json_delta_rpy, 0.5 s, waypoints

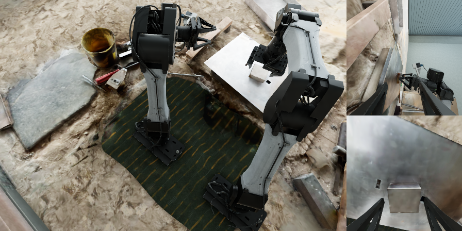R 430 29 97, 15 4 -99, 21 -98 -1, 79. L 416 264 129, 71 -69 -14, 12 -9 99, 64. Camera -118 0 688, 29 25 -92, 65 -76 0

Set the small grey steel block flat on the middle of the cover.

{"right": {"position": {"x": -6.4, "y": -5.4, "z": 39.5}, "rotation": {"roll": 2.9, "pitch": -5.8, "yaw": -0.1}}, "left": {"position": {"x": 0.1, "y": 0.1, "z": 0.1}, "grip": 0.68}}
